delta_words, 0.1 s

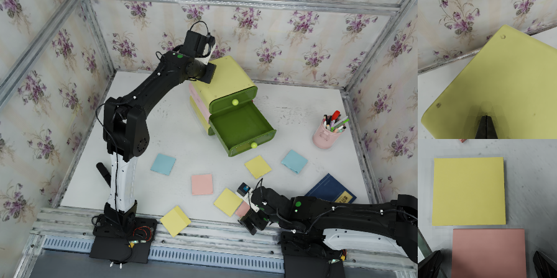R 155 861 282, -41 85 33, 64 0 77, 96. L 4 635 724, 33 68 65, 89 1 -45, 0. Camera 875, 1 83 56, 100 -2 0

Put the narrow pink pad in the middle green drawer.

R right 3 down 2 near 2 tipnear 1 tipright 1 open 1 L left 2 down 14 near 5 tipnear 3 tipleft 1 open 1
